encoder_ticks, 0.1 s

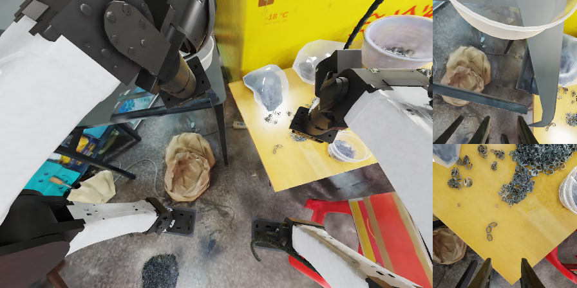R joints -3 78 65 -59 7 21, 291 -232 154, 30 -13 -95, -41 -91 -1, 33. L joints -32 83 95 -74 -23 -54, 311 89 293, 57 11 -81, 43 -89 18, 29. Camera 44 -36 548, 43 15 -89, 12 -99 -11
2017,2936,2783,1380,2122,2282,33,1689,2996,3133,1205,1781,1430,29

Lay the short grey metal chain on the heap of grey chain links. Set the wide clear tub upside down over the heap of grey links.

2056,2964,2729,1448,2148,2366,32,1757,3009,3190,1176,1805,1433,30
